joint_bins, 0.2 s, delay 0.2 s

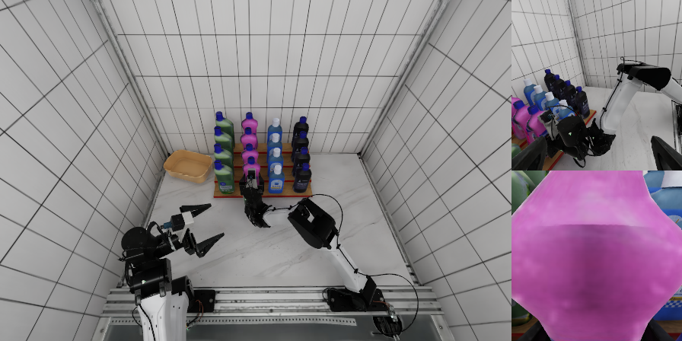R joints 50 140 88 49 50 2, 485 73 129, 100 -1 -4, -1 -100 0, 64. L joints 18 21 34 -7 81 2, 147 179 345, 48 -88 3, -87 -48 -14, 91. Camera -120 54 889, 64 0 -76, 0 -100 -1

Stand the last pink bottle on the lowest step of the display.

128 129 126 125 127 127 145 128 128 128 128 128 128 255
